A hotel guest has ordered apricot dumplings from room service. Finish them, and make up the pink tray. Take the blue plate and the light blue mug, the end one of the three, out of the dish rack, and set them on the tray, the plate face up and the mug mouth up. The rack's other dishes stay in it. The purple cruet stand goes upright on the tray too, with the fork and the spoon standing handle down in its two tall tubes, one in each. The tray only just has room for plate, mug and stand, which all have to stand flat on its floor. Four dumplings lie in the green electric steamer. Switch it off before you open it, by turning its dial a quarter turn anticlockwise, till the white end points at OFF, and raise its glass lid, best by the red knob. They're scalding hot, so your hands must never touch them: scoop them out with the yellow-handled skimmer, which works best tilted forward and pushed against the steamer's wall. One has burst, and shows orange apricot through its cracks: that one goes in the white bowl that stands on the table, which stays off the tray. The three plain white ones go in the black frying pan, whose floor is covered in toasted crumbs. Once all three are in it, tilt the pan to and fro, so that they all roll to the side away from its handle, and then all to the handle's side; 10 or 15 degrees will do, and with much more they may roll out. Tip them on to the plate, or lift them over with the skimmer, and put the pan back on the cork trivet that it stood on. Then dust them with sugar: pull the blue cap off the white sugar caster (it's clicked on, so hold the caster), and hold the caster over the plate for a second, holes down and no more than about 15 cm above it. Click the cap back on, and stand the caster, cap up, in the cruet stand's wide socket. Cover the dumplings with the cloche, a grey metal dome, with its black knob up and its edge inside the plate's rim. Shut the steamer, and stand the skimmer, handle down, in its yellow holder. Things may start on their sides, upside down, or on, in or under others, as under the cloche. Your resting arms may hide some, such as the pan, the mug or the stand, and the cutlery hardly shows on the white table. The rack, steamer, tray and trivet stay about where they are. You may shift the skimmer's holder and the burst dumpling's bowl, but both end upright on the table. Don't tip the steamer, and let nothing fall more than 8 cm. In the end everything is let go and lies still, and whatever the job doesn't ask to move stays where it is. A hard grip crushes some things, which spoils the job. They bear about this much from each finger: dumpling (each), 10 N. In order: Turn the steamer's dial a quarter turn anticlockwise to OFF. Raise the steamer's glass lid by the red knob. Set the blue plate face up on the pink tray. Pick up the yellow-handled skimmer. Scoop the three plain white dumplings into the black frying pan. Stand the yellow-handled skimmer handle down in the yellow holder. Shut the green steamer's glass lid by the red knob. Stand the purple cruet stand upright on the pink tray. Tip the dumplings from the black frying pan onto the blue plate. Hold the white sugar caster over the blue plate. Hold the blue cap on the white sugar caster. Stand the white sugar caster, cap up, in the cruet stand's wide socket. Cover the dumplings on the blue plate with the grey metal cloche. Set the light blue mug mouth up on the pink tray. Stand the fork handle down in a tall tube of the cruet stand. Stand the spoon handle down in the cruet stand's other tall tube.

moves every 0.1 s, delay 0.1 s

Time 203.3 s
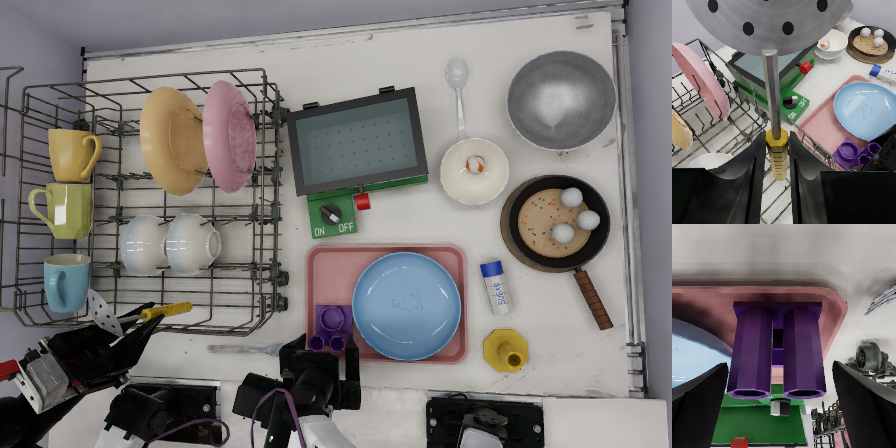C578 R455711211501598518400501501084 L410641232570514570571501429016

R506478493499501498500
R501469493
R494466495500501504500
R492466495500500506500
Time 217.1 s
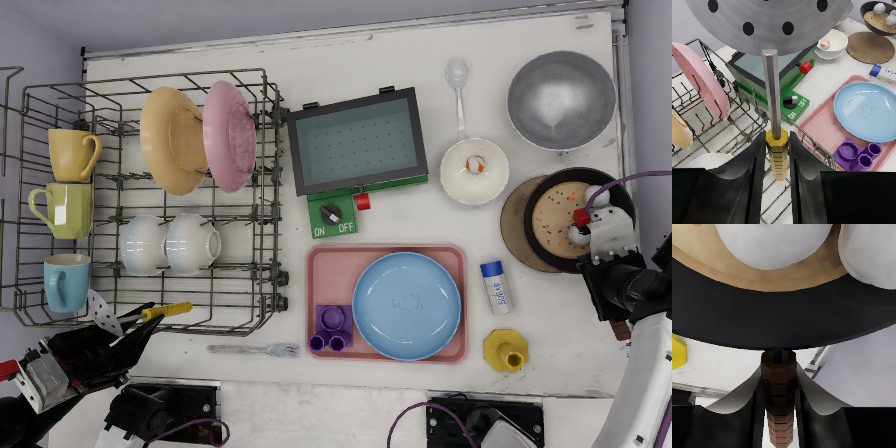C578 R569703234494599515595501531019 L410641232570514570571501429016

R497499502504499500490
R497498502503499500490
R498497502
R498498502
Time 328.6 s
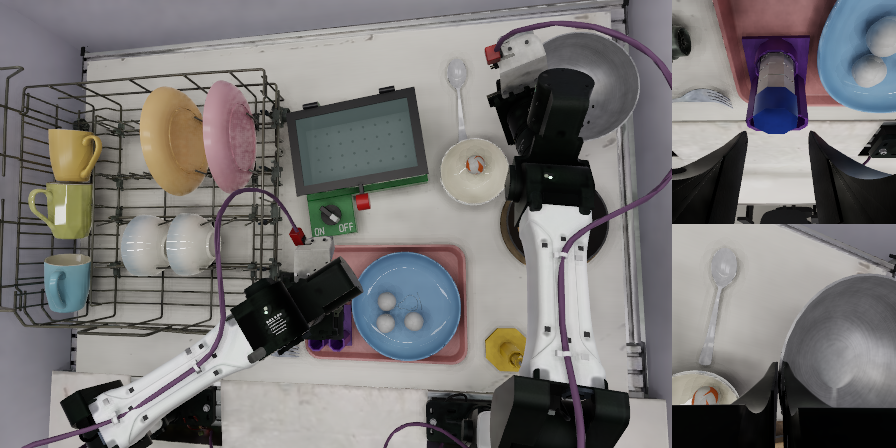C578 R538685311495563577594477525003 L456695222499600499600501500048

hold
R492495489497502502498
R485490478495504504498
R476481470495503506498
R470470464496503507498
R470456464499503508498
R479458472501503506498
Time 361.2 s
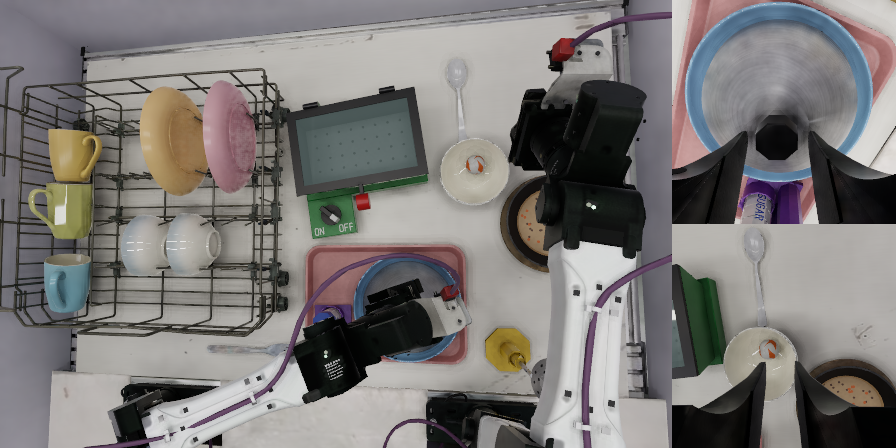C578 R536673296489571569599515499022 L492701227545588518537501407048

L486488494498500503500
L483479493
L482470492499500501500
L486466494
L489468495500500498500
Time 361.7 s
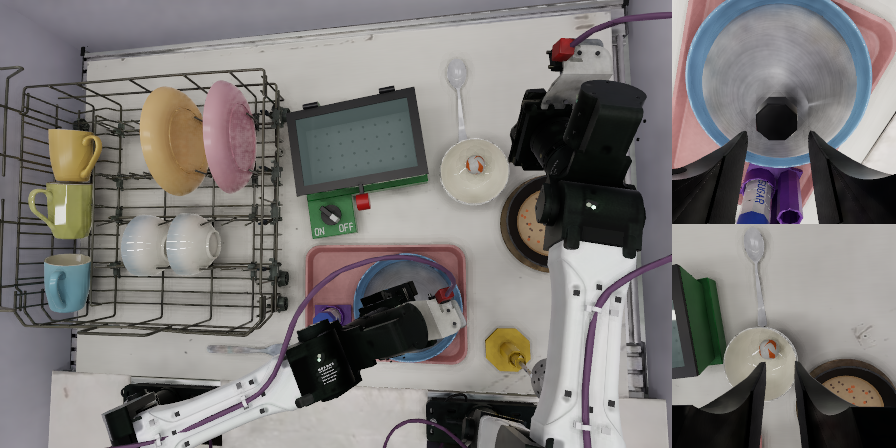C578 R536673296489571569599515499022 L488696225543588518537501407048

L491479496
L494487497
L495492498
L496493498
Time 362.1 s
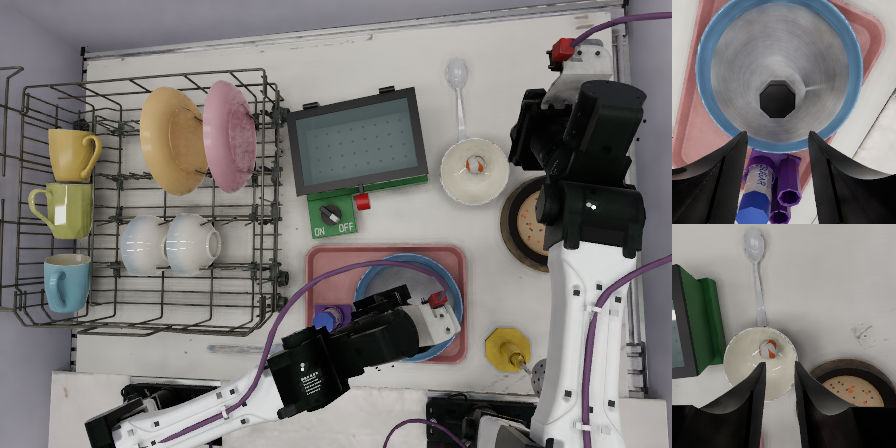C578 R536673296489571569599515499022 L487693225544588518537501407048

L497492498
L497492498
L497492499
L499492499
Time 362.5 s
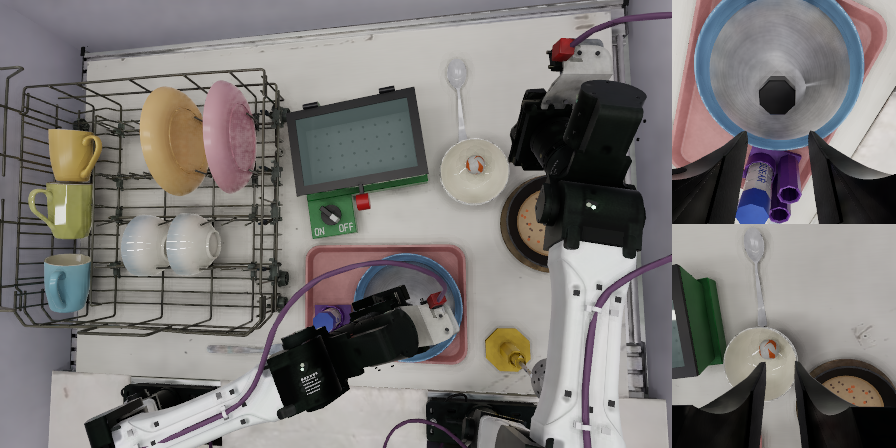C578 R536673296489571569599515499022 L486692224543589518537501407048

L501493500
L501496501
L502498501
L502499501
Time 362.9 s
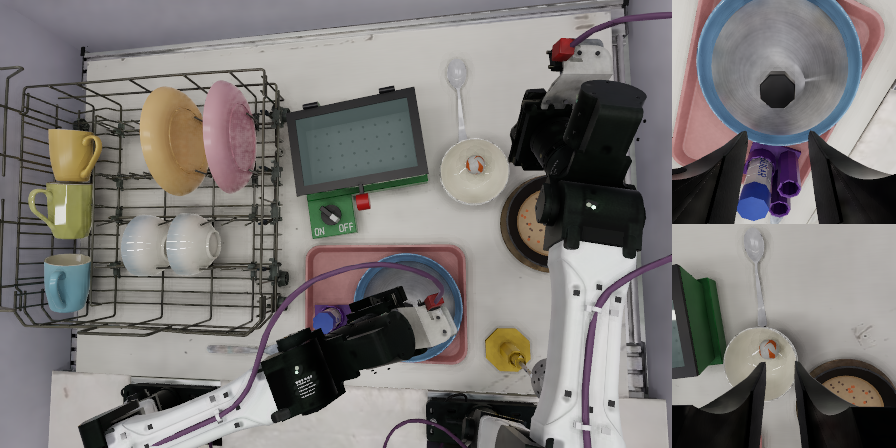C578 R536673296490571569599515499022 L486691224543588518537501407048

L502499501
L502499501
L502499501
L502499501
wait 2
L500502500
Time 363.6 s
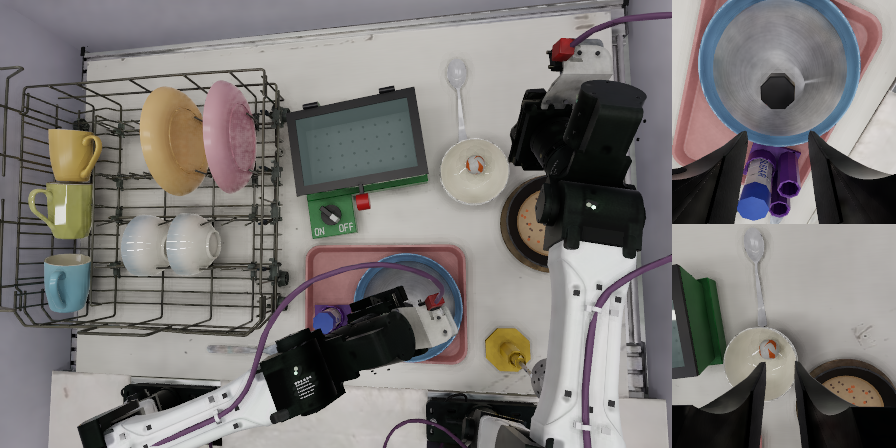C578 R536673296490571569599515499022 L486690224544588518537501407048

L500503500
L487497506500498502491
L474492513500496503491
L464485519501494504493
L457479524501493503500
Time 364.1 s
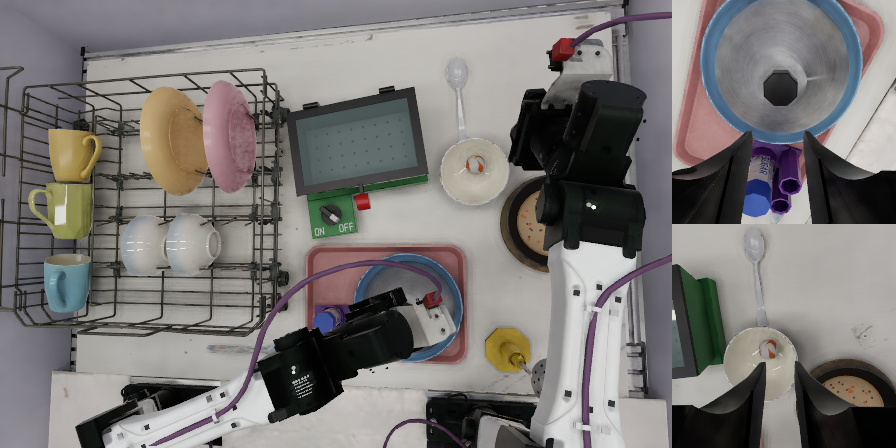C578 R536673296490571569599515499022 L483688227543588519539501408039

L455479524501493504500
L464489515501495505500
L464494514501496506500
L463495515501496506500
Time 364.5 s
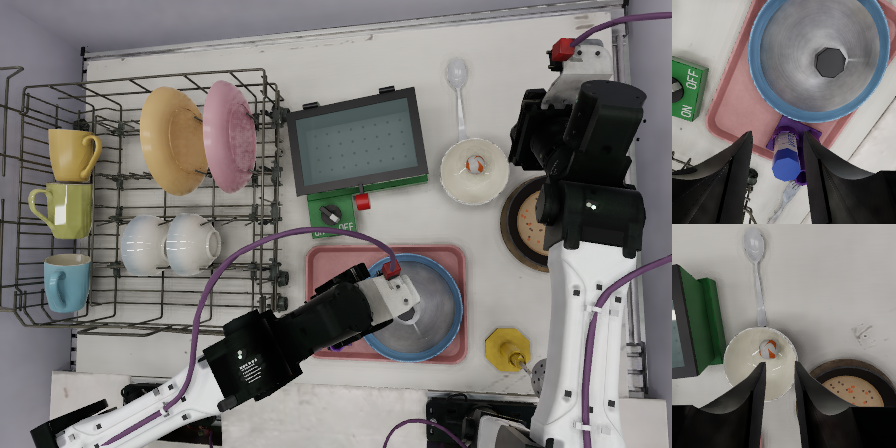C578 R536673296490571569599515499022 L474679234543587524547501412039

L458491519501494506500
L463492516501495505500
L461492515501495506500
L460493513501495507500
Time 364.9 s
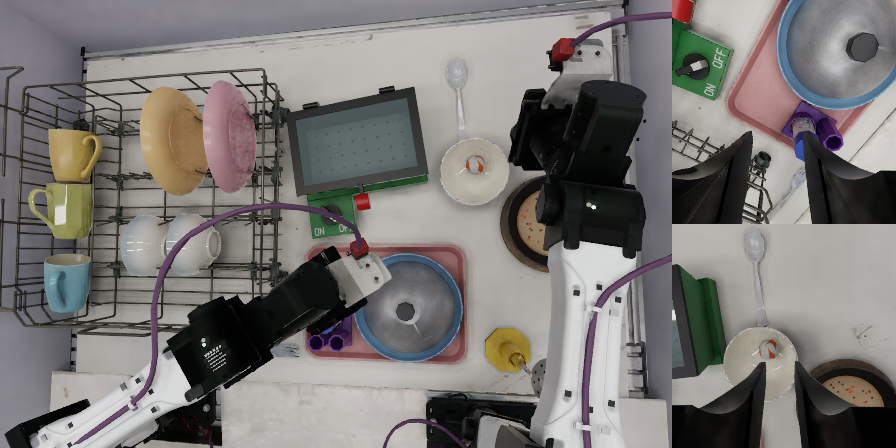C578 R536673296490571569599515499022 L465674240540587527554501416039

L455493514501494508500
L449492514501492508500
L445492514501491508500
L445495510501491509500
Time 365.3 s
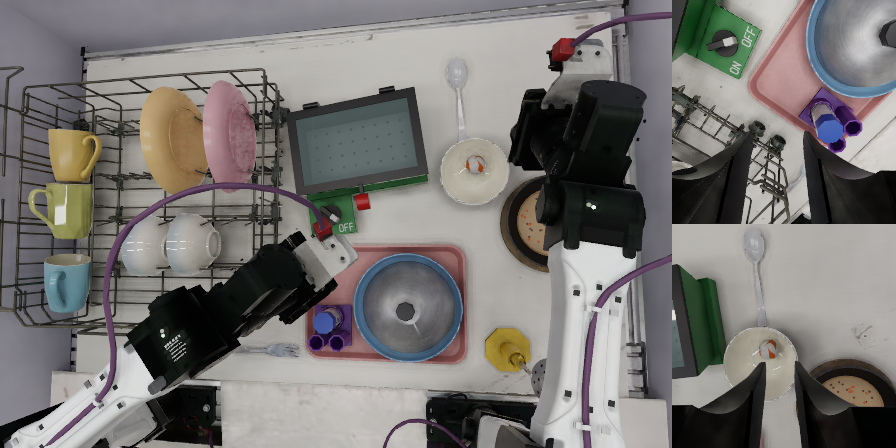C578 R536673296490571569599515499022 L453669245536588531562503421039

L445500504500491510500
L444505501499491511500
L443507500498490512500
L457508500498493510500
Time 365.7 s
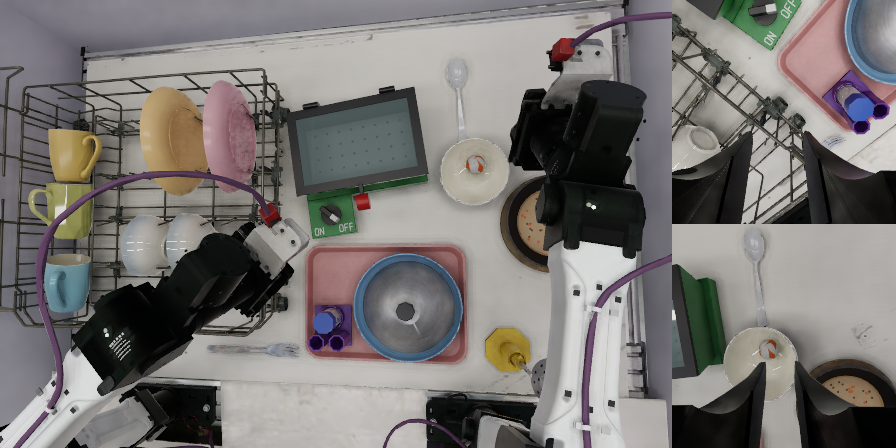C578 R536673296490571569599515499022 L439666247528589535570506429039

L458508498498493511500
L455511494497493511500
L446512492496491512500
L453510494497492511500
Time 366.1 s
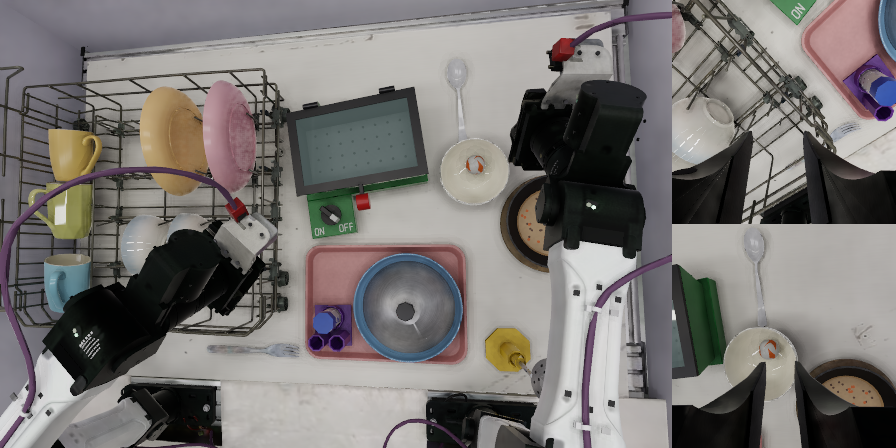C578 R536673296490571569599515499022 L428666246520591536575509434039

L454508495497492511500
L454510494497492511500
L447513492495491512500
L453512493496492511500
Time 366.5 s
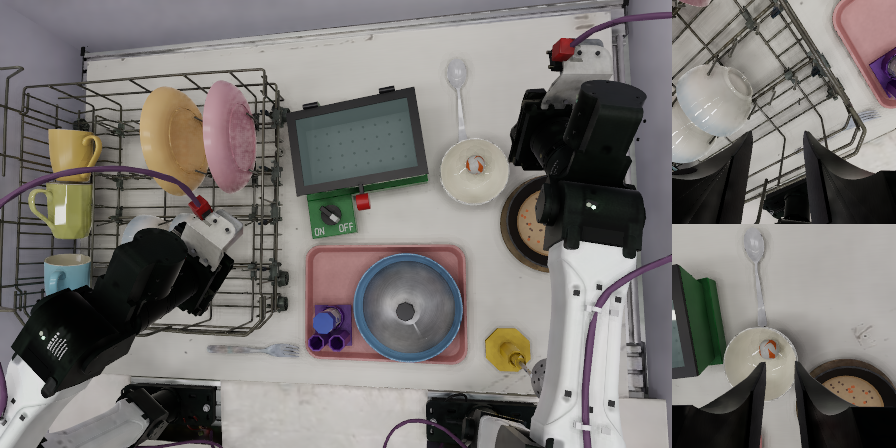C578 R536673296490571569599515499022 L416666246512592537581513442039

L454509493496493511500
L453510492496493511500
L447512491495492512500
L454511492496494512500
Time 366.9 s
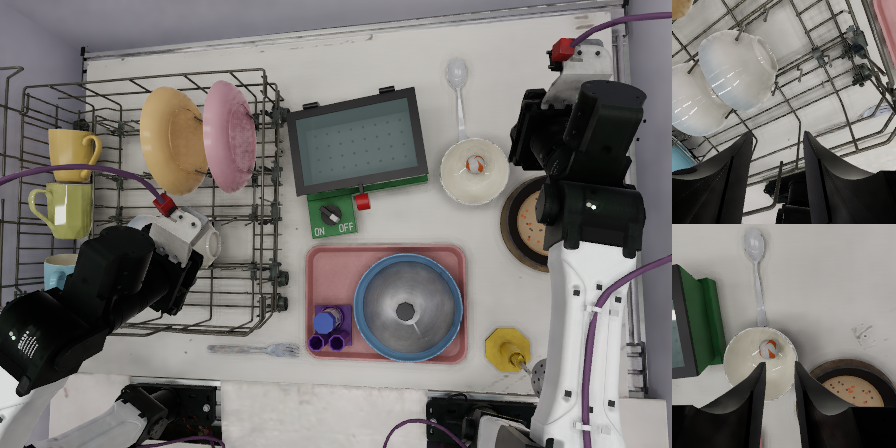C578 R536673296490571569599515499022 L403666245504593536586516451039

L455510492496494512500
L454510493495494512500
L447511492494493512500
L454510492495494511500
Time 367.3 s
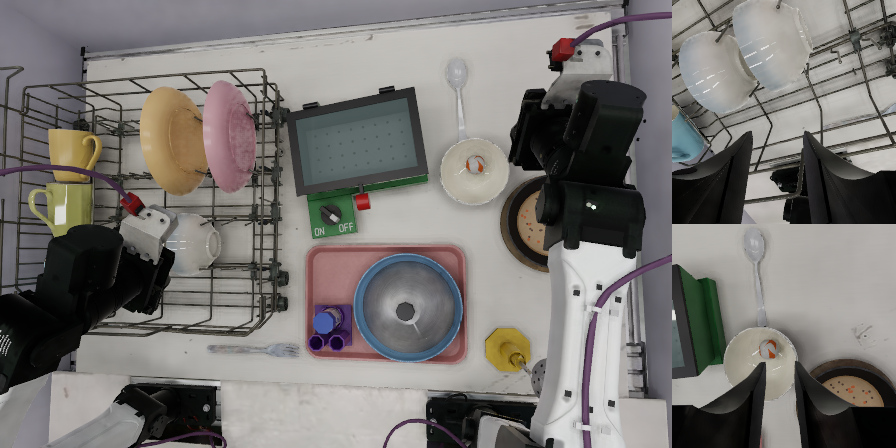C578 R536673296490571569599515499022 L391666245495593536589520460039

L455509491494495511500
L455509491494495511500
L448510491493493512500
L456511491494494511500
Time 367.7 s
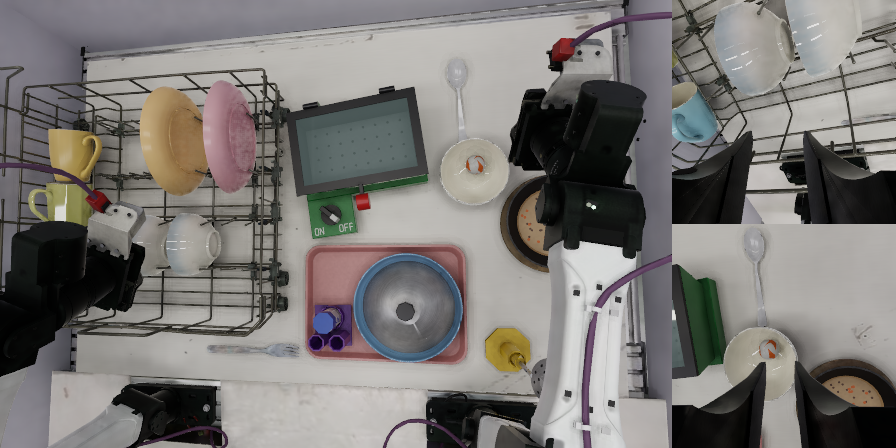C578 R536673296490571569599515499022 L381665244488593535591524467039

L457510490493495511500
L456510489493495511500
L449510489492493511500
L457510490493495510500
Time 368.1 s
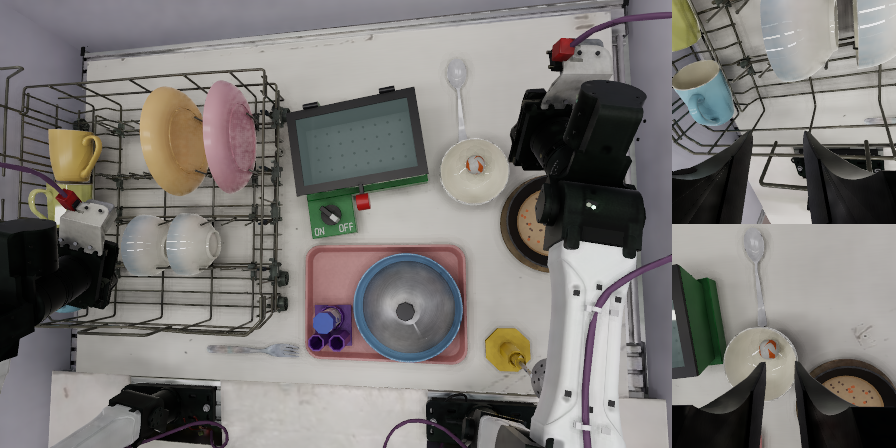C578 R536673296490571569599515499022 L369666244480593532593529476039

L459511490492495509500
L458513490491495509500
L456514490490494508500
L452517491488493508500
